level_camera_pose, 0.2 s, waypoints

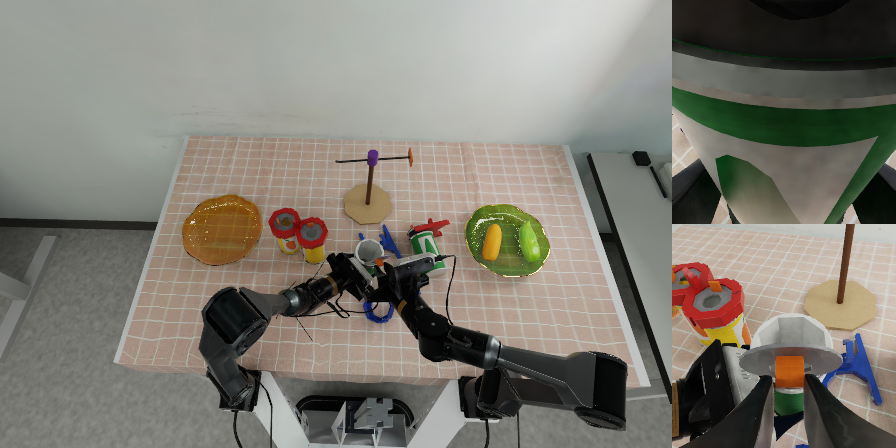R 96 793 323, -31 53 79, 94 8 32, 16. L 61 952 395, 66 50 56, 60 10 -79, 67. Camera 1034, -1 87 49, 100 1 0
R524698331469553579594508532016 L515738349566550556560510421067

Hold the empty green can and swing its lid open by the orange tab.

R525699330471554579595507530014 L516737348567548556559511420026
